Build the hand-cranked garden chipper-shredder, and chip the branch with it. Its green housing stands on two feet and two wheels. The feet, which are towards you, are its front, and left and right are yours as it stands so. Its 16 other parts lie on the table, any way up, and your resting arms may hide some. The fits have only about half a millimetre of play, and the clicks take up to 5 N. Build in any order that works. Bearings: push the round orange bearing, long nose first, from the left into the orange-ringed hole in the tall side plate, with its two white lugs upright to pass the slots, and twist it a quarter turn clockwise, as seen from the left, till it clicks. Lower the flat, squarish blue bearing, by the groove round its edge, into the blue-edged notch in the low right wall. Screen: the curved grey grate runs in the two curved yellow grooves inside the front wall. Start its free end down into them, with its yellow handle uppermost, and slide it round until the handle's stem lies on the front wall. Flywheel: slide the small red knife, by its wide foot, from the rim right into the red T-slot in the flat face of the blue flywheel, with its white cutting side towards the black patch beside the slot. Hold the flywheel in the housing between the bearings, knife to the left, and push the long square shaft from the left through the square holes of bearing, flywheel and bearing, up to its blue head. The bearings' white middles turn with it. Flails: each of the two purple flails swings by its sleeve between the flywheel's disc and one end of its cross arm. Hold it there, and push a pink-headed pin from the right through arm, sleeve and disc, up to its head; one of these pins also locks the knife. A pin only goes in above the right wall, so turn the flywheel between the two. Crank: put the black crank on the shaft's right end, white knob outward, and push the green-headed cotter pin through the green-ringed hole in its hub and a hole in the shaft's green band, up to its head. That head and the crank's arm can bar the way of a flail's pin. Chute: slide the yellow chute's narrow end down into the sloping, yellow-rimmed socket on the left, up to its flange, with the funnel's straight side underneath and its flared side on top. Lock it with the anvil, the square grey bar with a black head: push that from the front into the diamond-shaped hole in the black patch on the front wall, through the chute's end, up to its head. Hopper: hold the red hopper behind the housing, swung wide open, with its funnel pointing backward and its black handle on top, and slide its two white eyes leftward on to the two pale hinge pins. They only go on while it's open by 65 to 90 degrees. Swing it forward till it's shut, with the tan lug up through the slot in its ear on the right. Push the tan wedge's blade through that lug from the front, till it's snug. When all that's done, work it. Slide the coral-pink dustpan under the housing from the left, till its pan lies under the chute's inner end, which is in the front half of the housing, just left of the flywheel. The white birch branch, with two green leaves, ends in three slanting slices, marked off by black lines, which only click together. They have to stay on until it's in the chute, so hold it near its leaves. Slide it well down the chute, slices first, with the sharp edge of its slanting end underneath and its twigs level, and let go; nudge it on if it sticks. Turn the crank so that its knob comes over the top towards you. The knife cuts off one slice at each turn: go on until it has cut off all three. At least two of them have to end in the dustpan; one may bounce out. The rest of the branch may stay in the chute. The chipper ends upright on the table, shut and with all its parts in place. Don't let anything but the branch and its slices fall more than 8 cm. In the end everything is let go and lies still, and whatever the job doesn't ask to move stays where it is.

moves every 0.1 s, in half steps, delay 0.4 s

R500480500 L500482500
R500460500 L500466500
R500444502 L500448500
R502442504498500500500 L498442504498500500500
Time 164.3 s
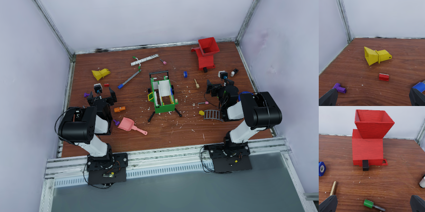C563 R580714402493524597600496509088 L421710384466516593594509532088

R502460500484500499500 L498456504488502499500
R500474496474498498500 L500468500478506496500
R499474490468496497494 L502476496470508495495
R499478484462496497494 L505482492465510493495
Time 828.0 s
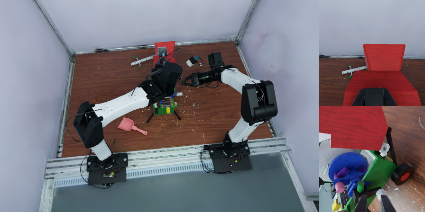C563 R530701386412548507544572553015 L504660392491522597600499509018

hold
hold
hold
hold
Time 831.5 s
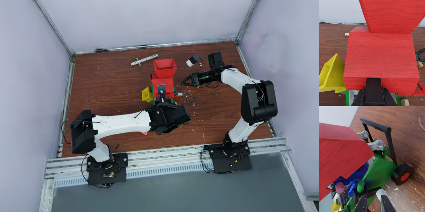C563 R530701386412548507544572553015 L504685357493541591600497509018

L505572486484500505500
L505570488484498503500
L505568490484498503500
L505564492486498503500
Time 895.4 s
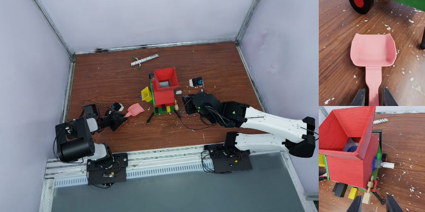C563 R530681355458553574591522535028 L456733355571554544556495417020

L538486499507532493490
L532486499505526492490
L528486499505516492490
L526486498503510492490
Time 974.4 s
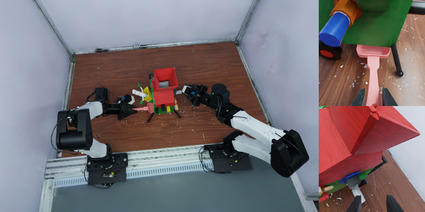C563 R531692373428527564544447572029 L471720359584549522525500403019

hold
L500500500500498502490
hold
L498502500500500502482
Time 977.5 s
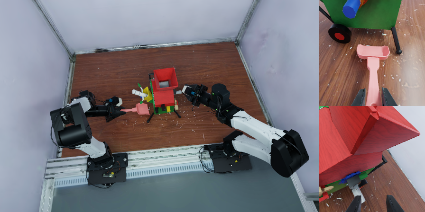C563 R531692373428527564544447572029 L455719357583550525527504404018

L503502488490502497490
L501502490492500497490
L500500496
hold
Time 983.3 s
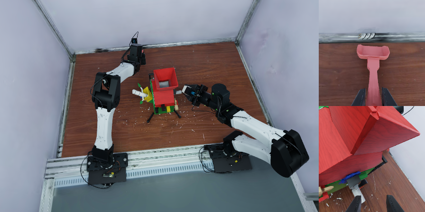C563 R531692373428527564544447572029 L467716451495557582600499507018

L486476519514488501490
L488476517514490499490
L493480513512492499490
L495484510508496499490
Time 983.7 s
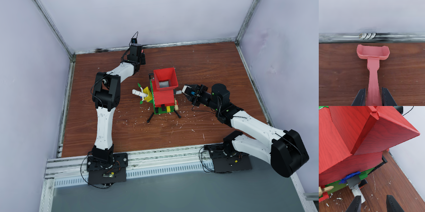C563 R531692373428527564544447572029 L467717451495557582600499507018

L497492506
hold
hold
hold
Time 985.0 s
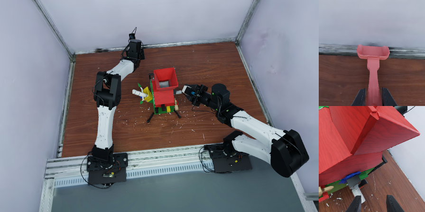C563 R531692373428527564544447572029 L464712458490551585599498513018

L506532501486504499490
L504528502486504499490
L502528502486504499490
L502524498488504499490
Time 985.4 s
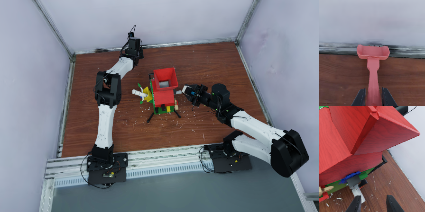C563 R531692373428527564544447572029 L463714460490556582599499513018

L503522492490504499490
L505518488490504499490
L507516489492504499490
L507516489492504499490
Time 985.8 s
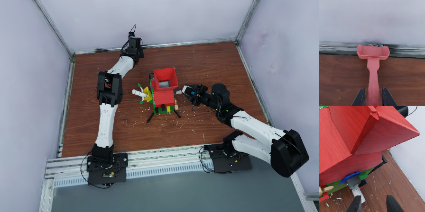C563 R531692373428527564544447572029 L462716462490558581599499513018

L507514489492504499490
L505514490492504499490
L505510492494502499490
L503506494
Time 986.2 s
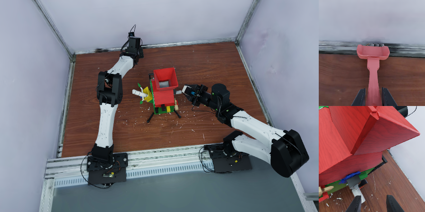C563 R531692373428527564544447572029 L462717462490559580599499513018

hold
hold
hold
hold
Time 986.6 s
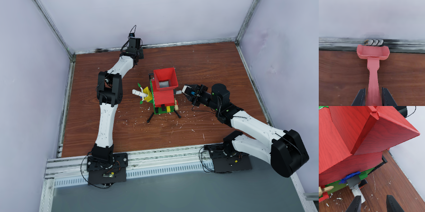C563 R531692373428527564544447572029 L463718461491562578599500512018

L500502502
L500504504
L500504504
L499506506
L499506508
L499506510
L499506510
L499506510
L499506508502500500490
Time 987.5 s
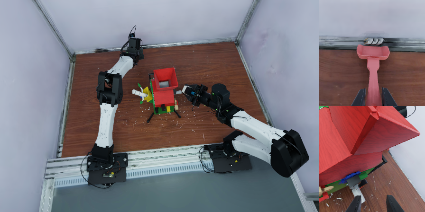C563 R531692373428527564544447572029 L463719461491562578599499512018

L497508508
L497508508504500500490
L497510508
L497512510506500501490
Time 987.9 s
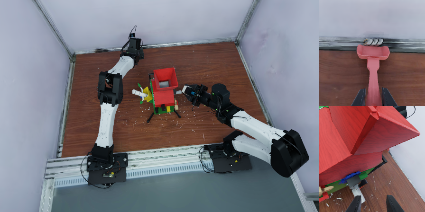C563 R531692373428527564544447572029 L463720462491562578599499512018

L497512510506500501490
L495514510506500501490
L495514508506500503490
L495514508506500503490
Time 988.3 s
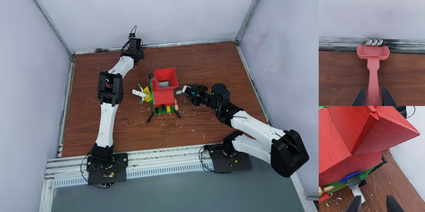C563 R531692373428527564544447572029 L463720462491561579599499512018

L495512510508500503490
L495510508506500503490
L495510508
L495508506
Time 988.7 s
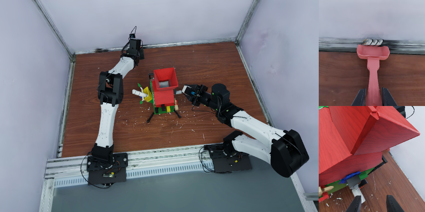C563 R531692373428527564544447572029 L463721463492559580599498512018

L493508505
L493508505
L494508503
L494506501
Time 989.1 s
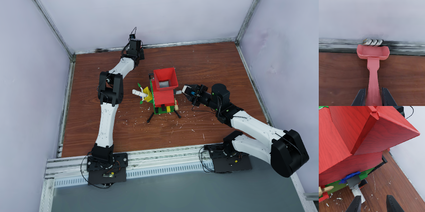C563 R531692373428527564544447572029 L463721463492558581599498512018

L494506501
L494506501
L494506501
L494506501
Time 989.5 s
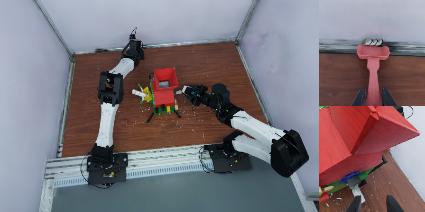C563 R531692373428527564544447572029 L463721463492557581599498511018

L494506501
L494506501
L494506501
L494506501
L494506501
L494504501
L494508499
L492510499502500502490
L490512499
L488512499504500502490
L488512501
L486512501
L490512501502500502490
L494512501504502502490
L494512503
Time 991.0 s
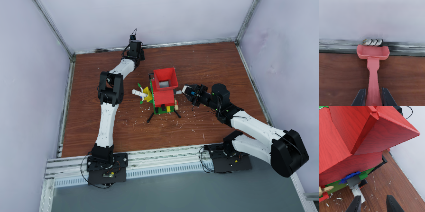C563 R531692373428527564544447572029 L464722463491556583599498512018

L495512506
L497512506502502502490
L499512508
L495512510
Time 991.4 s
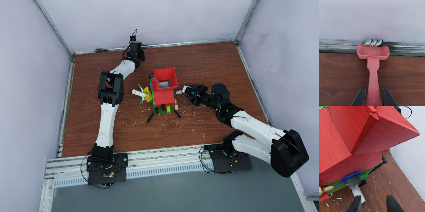C563 R531692373428527564544447572029 L464722463491554583599498512018

L491512509504502502490
L489512511
L487512511
L487512511
L487512511
L487512511
L487512511
L487512511
L487512511
L487512511
L487512511
L487512511
L487512511
L487512511
L487512511
L487512511
L487512511
L487512511
L487512511
L487512511
L493506507500502502490
L502500504498502502490
L498496504494502501490
L494490503490502501490
L494486503486502501490
L492486501484502501490
L492486499484502499490
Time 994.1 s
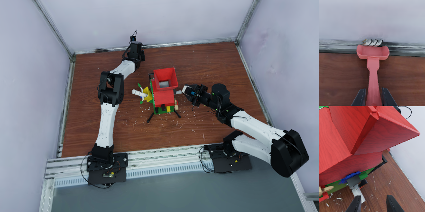C563 R531692373428527564544447572029 L464722463491554583599498512018

L492488499486500499490
L492492499486500499490
L496494498488500499490
L496496498488500499490
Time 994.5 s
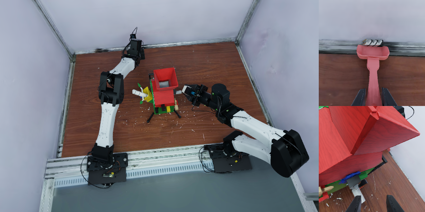C563 R531692373428527564544447572029 L464721464491559580599499512018

L496500498490500497490
L496502496492500497490
L496506496494500497490
L496508496494500497490
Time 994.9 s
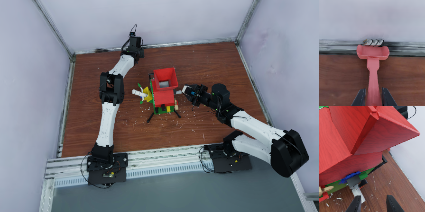C563 R531692373428527564544447572029 L463719465491562578599500511018

L497508494494500497490
L497508494494500497490
L496508496494500497490
L497508494494500497490
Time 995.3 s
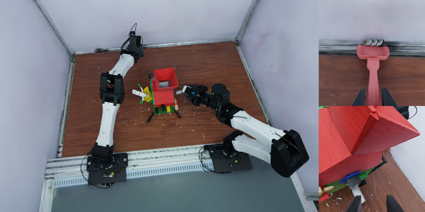C563 R531692373428527564544447572029 L463719465491563577599500511018

L497508494494500497490
L496508496494498497490
L496508496
L498508496
L501510494
L501510494
L501510494
L501508494
L501508494
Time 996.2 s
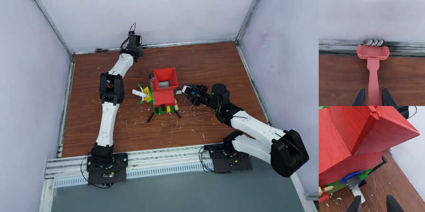C563 R531692373428527564544447572029 L463719465492564577599498511018

L501508494
L501508494
L501508494
L500508496
L500508496
L500510496
L498510498500500502490
L498512498
L498512500
L500512500502500502490
L498512500
L498514502504502502490
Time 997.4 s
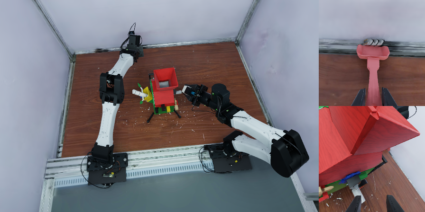C563 R531692373428527564544447572029 L463719465492564577599498512018

L498514502
L498514504
L497514506504502500490
L495512506
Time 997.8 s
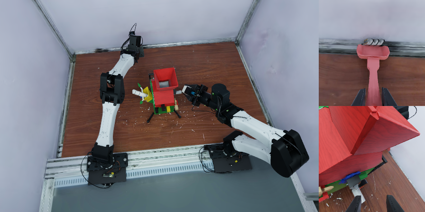C563 R531692373428527564544447572029 L463720465491563577599499513018

L495512506
L495512506
L495512506
L495512506
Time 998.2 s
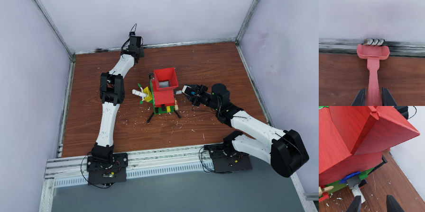C563 R531692373428527564544447572029 L463720465490562578599499513018

L495512506
L495512506
L495512506
L495512506
L495512506
L495512506
L495512506
L495510506
L495512506
L495510506
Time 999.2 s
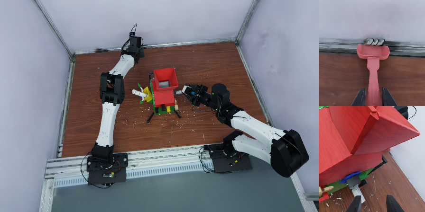C563 R531692373428527564544447572029 L463720464490562577599499513018

L495510506
L495510506
L499508506
L502508504
L502504504
L502504504
L502502504
L502500502502500500490
L498500504
L492500503
L490500503502498500490
L488500503
L486500505502496502490
L484500505
L482500504
L480500504502494502490
L480502504502494504490
L478502504502494504490
L476502504502492504490
L474502504502492504490
L474502504502492504490
L474502504502492504490
L474502504502492504490
L474502504502492504490
L476502504502492504490
L476502504502494504490
L476502504502494504490
L478502504502494504490
L478502504502494504490
L478502504502494504490
L478500504502494504490
L480502504502494504490
L480500504502494504490
L478500504502494504490
L480500504502494504490
L480500504502494504490
L480500504502494504490
L480500504502494504490
L480500504502494504490
L478498504502494504490
L478498504502494504490
L480496504502494502490
L482494504504496502490
L483494507504496500490
L481494506504494500490
L479492506504494502490
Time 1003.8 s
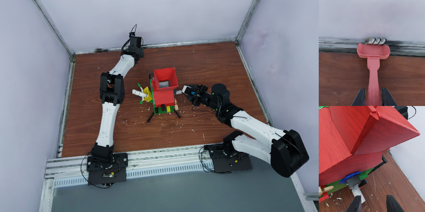C563 R531692373428527564544447572029 L462720464488562577599501515018

L477492506504494502490
L477492506504494502490
L475492506504492502490
L473492508504492502490
L473492508504492502490
L473492508504492502490
L473492508504492502490
L475492508504492502490
L475492508504492502490
L475492508504492502490
L475492508504494502490
L477490508504494500490
L479492508504494500490
L479492508504496500490
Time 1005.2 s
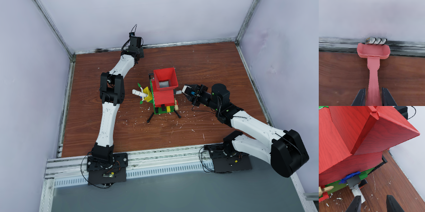C563 R531692373428527564544447572029 L462720464487562577599501516018

L481490508504496500490
L491488507
L528482507507510495490
L564476504507518491490
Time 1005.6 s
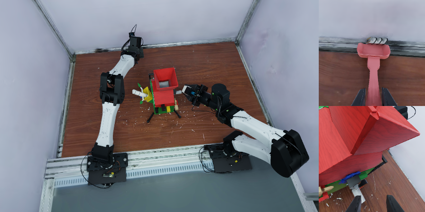C563 R531692373428527564544447572029 L460721464484562577598503518018

L572476505507520491490
L566476504507518491490
L550476507507514491490
L526476506507508493490
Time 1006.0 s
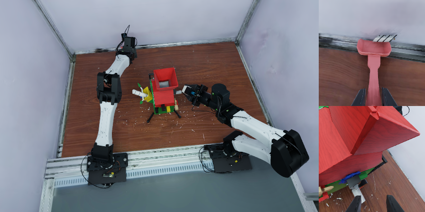C563 R531692373428527564544447572029 L448722465475562574596507527018

L503474508507504495490
L495476508506500497490
L493476505
L489476505
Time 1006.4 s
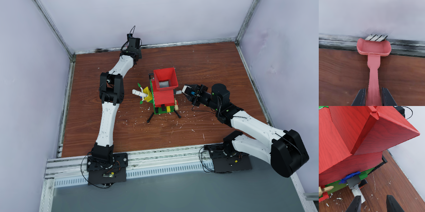C563 R531692373428527564544447572029 L458723464482563576598504519018

L489476505
L489478505
L491478505
L494478503
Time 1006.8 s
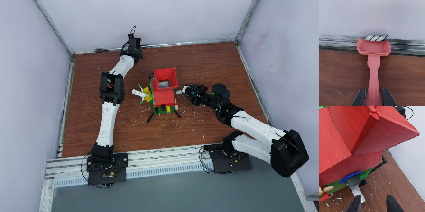C563 R531692373428527564544447572029 L459723464484563576598503518018

L496478504
L498480504
L498484504
L498488504
L498494502
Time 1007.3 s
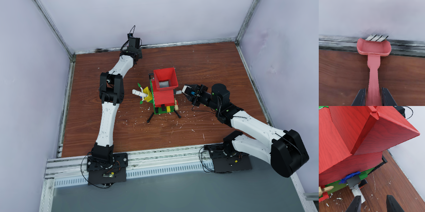C563 R531692373428527564544447572029 L458722464484563576598503518018

hold
hold
L500504498
L500504498
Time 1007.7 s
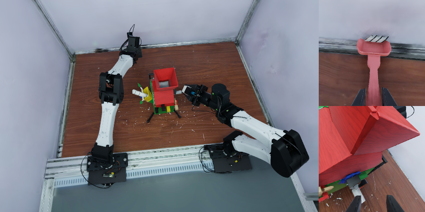C563 R531692373428527564544447572029 L458720465484561578598502519018

L500504498
L500504498
L500504498
L502504498
L500504498
L502504498
L500504498500502498490
L498504498
L496506498504504496490
